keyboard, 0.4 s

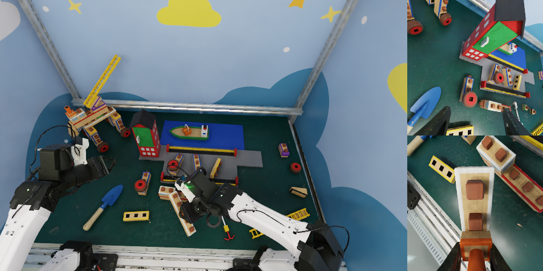R -37 772 270, -51 86 9, 70 35 62, 30. L -311 659 390, 34 63 70, 84 -53 7, 62. Camera 901, 3 78 62, 100 -3 0

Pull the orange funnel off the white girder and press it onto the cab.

R> a1 r27 s2 k4 e7 j14 x30 L> d28 r10 s28 i3 e3 l15 x1
